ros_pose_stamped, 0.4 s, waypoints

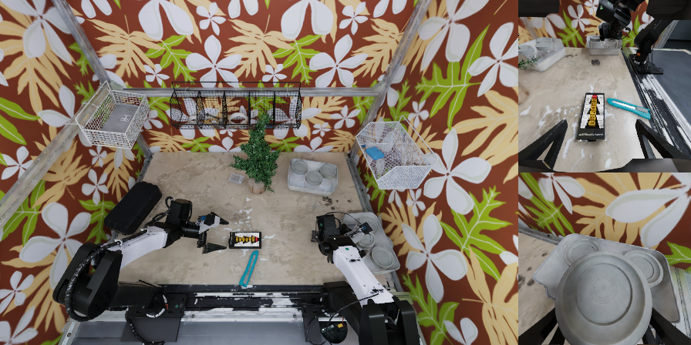R 190 -425 109, 28 -81 -52, -94 -34 3, 77. L 215 75 125, -1 -93 -36, -100 0 1, 91. Camera -119 -57 906, 63 0 -78, -1 -100 0
right_pose: {position: {x: 0.1903, y: -0.4254, z: 0.1091}, orientation: {x: 0.717, y: -0.493, z: 0.395, w: 0.294}}
right_gripper: {position: 0.0769}
left_pose: {position: {x: 0.2145, y: 0.0752, z: 0.1252}, orientation: {x: 0.582, y: -0.582, z: 0.398, w: 0.404}}
left_gripper: {position: 0.0905}

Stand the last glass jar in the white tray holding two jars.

right_pose: {position: {x: 0.1939, y: -0.4415, z: 0.0850}, orientation: {x: 0.684, y: -0.525, z: 0.395, w: 0.317}}
right_gripper: {position: 0.0604}
left_pose: {position: {x: 0.2145, y: 0.0755, z: 0.1255}, orientation: {x: 0.582, y: -0.582, z: 0.398, w: 0.404}}
left_gripper: {position: 0.0903}
